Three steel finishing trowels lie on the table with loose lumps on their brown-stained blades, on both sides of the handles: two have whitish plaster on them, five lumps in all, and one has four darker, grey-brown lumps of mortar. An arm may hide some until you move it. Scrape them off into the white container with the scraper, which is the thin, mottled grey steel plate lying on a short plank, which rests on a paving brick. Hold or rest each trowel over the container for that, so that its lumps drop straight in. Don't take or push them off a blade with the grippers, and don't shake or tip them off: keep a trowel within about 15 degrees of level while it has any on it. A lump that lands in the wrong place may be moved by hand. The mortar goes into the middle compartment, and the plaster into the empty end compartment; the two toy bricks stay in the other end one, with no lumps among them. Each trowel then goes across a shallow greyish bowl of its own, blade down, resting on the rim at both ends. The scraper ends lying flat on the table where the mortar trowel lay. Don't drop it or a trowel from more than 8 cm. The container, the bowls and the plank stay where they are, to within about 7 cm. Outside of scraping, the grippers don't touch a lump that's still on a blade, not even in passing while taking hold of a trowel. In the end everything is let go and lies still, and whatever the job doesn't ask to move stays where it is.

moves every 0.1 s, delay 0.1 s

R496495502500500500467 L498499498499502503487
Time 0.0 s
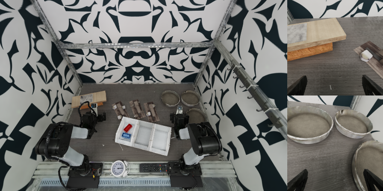C551 R570708371530545584595483475092 L413705376499544590600502500093

R493490504501500501467 L495498496498504507487
R480480508500497501482 L489493495496509516493
R469468514501496502500 L482487495495513524500
R451457518500493503500 L476483496492518534500
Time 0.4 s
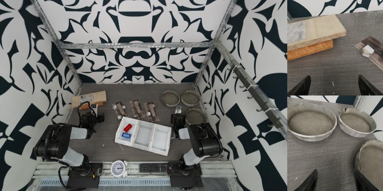C551 R566706371527548584596482479060 L411705374499548588599510496080

R440455517496492503500 L474484498489523541500
R430464514491490502500 L472491502485527546500
R425473510487490501500 L471499505481528549500
R420482505485488501500 L468501514478528551500
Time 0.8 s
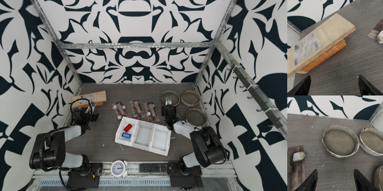C551 R543690380512547587599486494060 L400699376495553584587544477080

R416490501484487501500 L464502521477527552500
R415497496484486500500 L463502526479525549500
R414498494485486500500 L463502526480524546500
R412503490486485501500 L472500521485520536500
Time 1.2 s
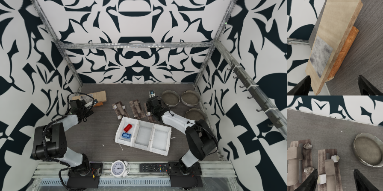C551 R513683383495557582598489514060 L390698385488563576549571449080

R411506488486484501500 L480497517489516528500
R411514483486483502500 L489498507493510517500
R410519481486482502500 L493500502495505510500
R419526484488482501500 L495501500497502505500
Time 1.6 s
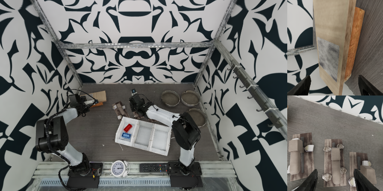C551 R482684380479566572594493534060 L385697390483567573521575437080

R426530489490483500500 L495500500498500503500
R443529498493487501500 L496499501
R454525505496491502500 L496498502
R474515506498495502500 L496498502
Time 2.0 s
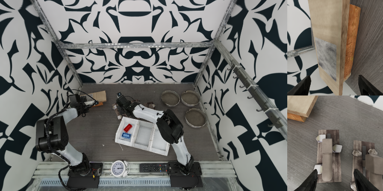C551 R459694378467572561587498549060 L385698390483568572518574435080

R486507507499498502500 L496498502
R493499504 L497498501
R494495505 L498499500
R495496504
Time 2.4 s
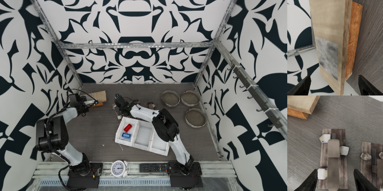C551 R456698379466574558586500551060 L384697390482567572518574435080

R495496504
R496496504
R496496504
R497498504
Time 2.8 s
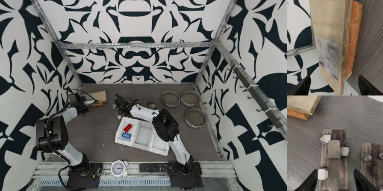C551 R455697379465573558586500551060 L384697390481568571518574435080

R497500503
R498501502
hold
hold
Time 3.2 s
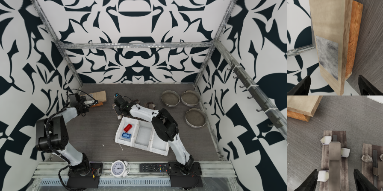C551 R454697380465573559586500551060 L384697390481568571518574435080

R500498501
R500498500
R500498500
hold
hold
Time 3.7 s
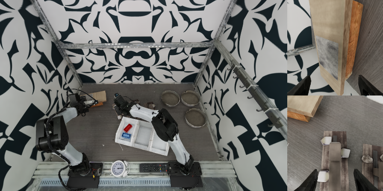C551 R454697380464573559586500551060 L384697390481568571518574435080

L499504503499500500500
L497508506498500500500
L494518513494500498500
L492527517490499497500
L492529519492500498500
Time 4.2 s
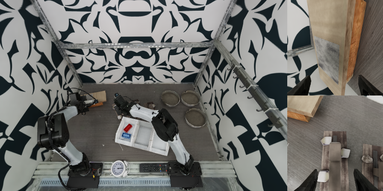C551 R454697380464573559586500551060 L382700394481570569518572433080

L494528517494500499500
L498529504495500499500
L500528498496500499500
L501519494
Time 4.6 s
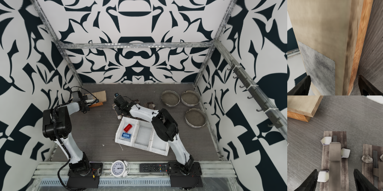C551 R454697380464573559586500551060 L380709398482575564520566428080

L501513494
L503505488501500500500
L505497484503500501500
L507498477
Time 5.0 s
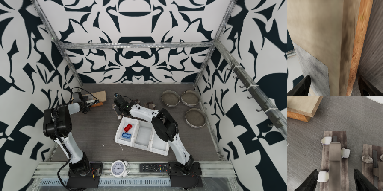C551 R454697380464573559586500551060 L380711399482573565520568429080

L508498472502500500500
L509503472500500500500
L509507472
L507507480
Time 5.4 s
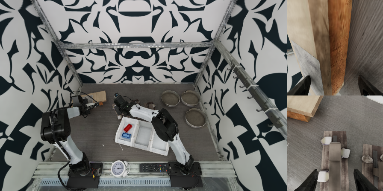C551 R454697380464573559586500551060 L382711392481572566519569430080

L506506485
L505506489497500499500
L505506489497500499500
L505506489497500499500
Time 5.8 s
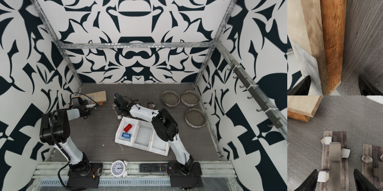C551 R454697380464573559586500551060 L382711390481572567519570431080

L505506489497500499500
L505506490497500499500
L503506491497500499500
L502506493497500499500
L501506494497500499500
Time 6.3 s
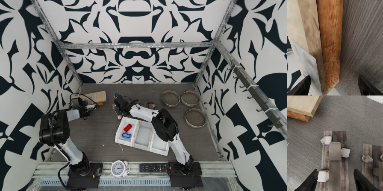C551 R454697380464573559586500551060 L383711389481572567519570431080

L502505496
L502505496
L501505496
L501505496
L501505496
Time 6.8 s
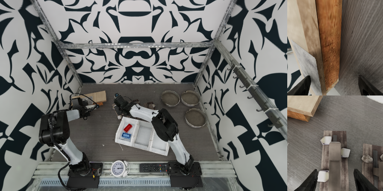C551 R454697380464573559586500551060 L383711388481572567519569431080

L501505497
L500505497
L501505497
L501505497
L501505497
L500505497
L500505497
L501505497
L501504497
R499501500 L501507495497499499500
R499501500500500499500 L502508493497499499500
L502508491497499499500
L503508488497499499500
L504508485496499498500
L504509483495499498500
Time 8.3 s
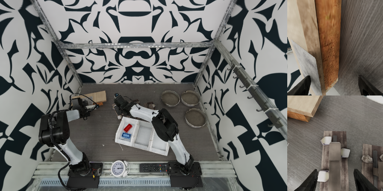C551 R454697380464573559586500551060 L383711387481572567520569431080

R498506505 L503505486496499499500
R496510509 L503501489
R491519517500501499500 L502494496506500502478
R486531522500502499500 L501489502514500505478
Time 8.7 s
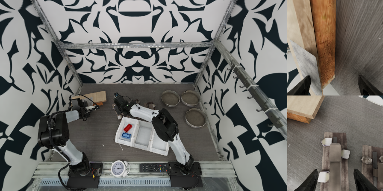C551 R453695381463571560586501552060 L383710385481573565521568430075

R486544523498502498500 L501493504521500507488
R489549522498501497500 L499488514529500509500
R491540518 L494466535541501512500
R492528514 L492463536542501513500
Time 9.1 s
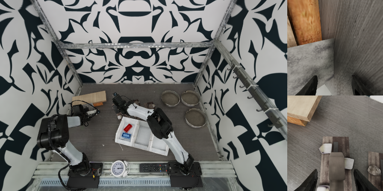C551 R449704387465572560586500551060 L385715380479567571519574435058

R493518510 L493462535539501512500
R494514507 L494461532537501511500
R495514505 L496454528533501510500
R496516504 L497446524531501509500
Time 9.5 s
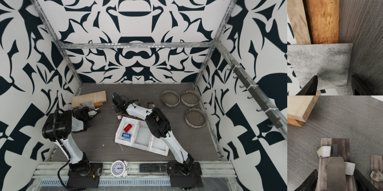C551 R448706389465572560586500551060 L383714386474545585513589457057

R497517503 L498447520526501507500
R497517503 L498448519524501507500
R498515502 L498448519523501507500
R499510501 L499449518522501506500
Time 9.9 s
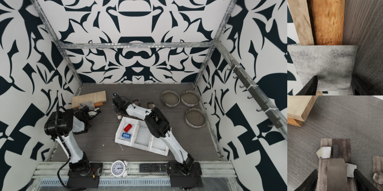C551 R448709389465572560586500551060 L383714387474540588512592462058

R499501501 L499449518522501506500
R498496502 L499449518521501506500
R499495501 L499451517521501506500
R500497500 L498454515519500506500
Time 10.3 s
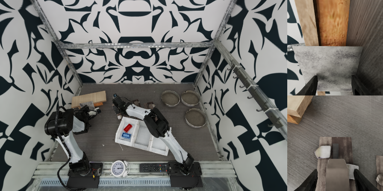C551 R448711390465572560586500551060 L383712388474538589511593464058

L497457514518500505500
L497463512516500504500
L498467510513500503500
L498474507511500503500
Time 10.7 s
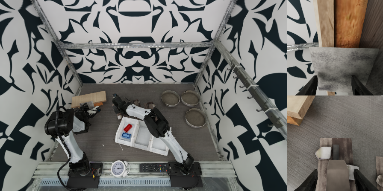C551 R447710390465572560586500551060 L383707390473530592508596472058

L499480505508500502500
L499485503506500501500
L499491502504500501500
L500494501
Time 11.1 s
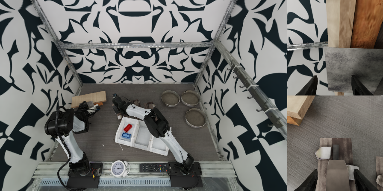C551 R447710390465572560586500551060 L382703392473523594506597478058

L500497500
hold
hold
hold
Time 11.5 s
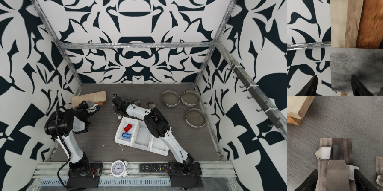C551 R447710390465572560586500551060 L382701392473521594506598480058

L503498496497501499500
L507495492495503498500
L509495485490503496512
L511504479485504495512
L509512482478503492506
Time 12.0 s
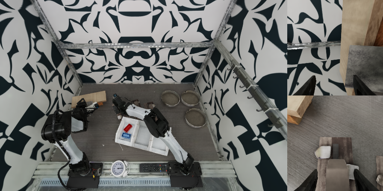C551 R448711390465572560586500551059 L383692391473518595505598483066

L508518487474502489500
L506522491470501488500
L505522492469501488500
L503526488467500488500
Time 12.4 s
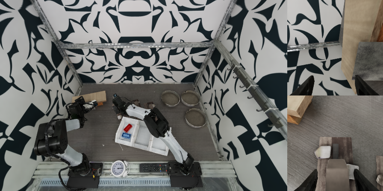C551 R448711390465572559586500551059 L383686390475532591510595470069

L502530483465500487500
L502535481463499487500
L504538480462500486500
L505537480461499486500
